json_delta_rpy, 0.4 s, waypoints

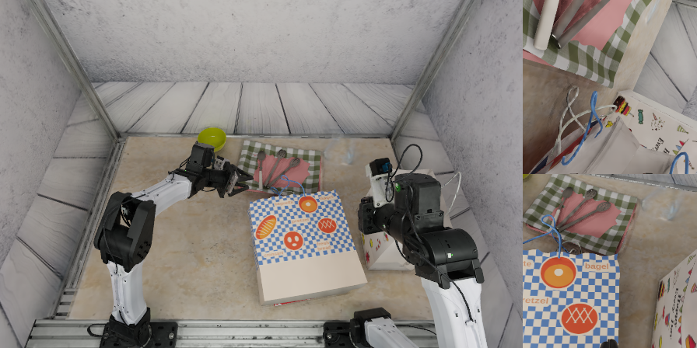R 234 -263 360, 72 15 -68, 21 -98 0, 0. L 435 18 134, 21 -85 -48, 37 -38 85, 35. Camera -102 -17 959, 57 -1 -82, 0 -100 1

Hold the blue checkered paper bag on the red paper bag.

{"right": {"position": {"x": 0.5, "y": 0.2, "z": -0.7}, "rotation": {"roll": 0.0, "pitch": 0.2, "yaw": -0.1}}, "left": {"position": {"x": 1.0, "y": -15.7, "z": -35.4}, "rotation": {"roll": 0.1, "pitch": -0.2, "yaw": -1.6}, "grip": 0.36}}
